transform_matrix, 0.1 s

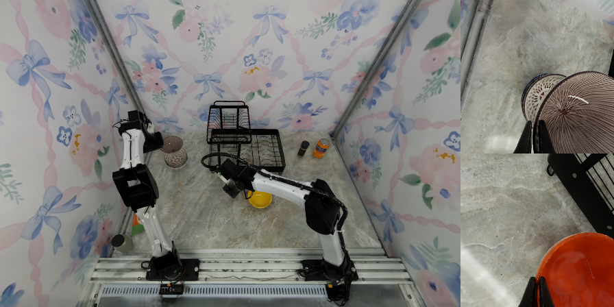R 320 77 101, 40 20 -89, 75 -63 20, 4. L 500 431 176, 46 -11 -88, 24 -94 24, 5. Camera -119 83 882, 63 0 -78, 0 -100 0
right matrix: 0.523 0.752 0.401 0.320 0.752 -0.629 0.198 0.077 0.401 0.198 -0.895 0.101; gripper: 0.004
left matrix: 0.857 0.238 0.457 0.500 0.318 -0.942 -0.106 0.431 0.405 0.236 -0.883 0.176; gripper: 0.005

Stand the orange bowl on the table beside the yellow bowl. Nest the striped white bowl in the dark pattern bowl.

right matrix: 0.524 0.751 0.401 0.320 0.751 -0.630 0.199 0.077 0.402 0.196 -0.894 0.101; gripper: 0.000
left matrix: 0.856 0.242 0.456 0.500 0.322 -0.941 -0.104 0.432 0.404 0.236 -0.884 0.173; gripper: 0.000
